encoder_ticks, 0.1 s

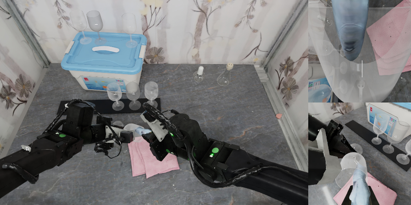R joints 51 81 46 3 -2 3, 260 26 164, 50 68 -53, 78 -62 -7, 21. L joints -21 78 37 -4 24 75, 306 120 107, 47 -60 -65, -79 4 -61, 7. Camera -6 -2 712, 58 2 -81, 2 -100 -1
2628,2972,2576,2084,2022,2086,21,1806,2936,2472,2001,2322,2905,7

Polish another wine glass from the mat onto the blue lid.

2621,2972,2568,2093,2042,2556,0,1806,2938,2472,2000,2323,2906,0
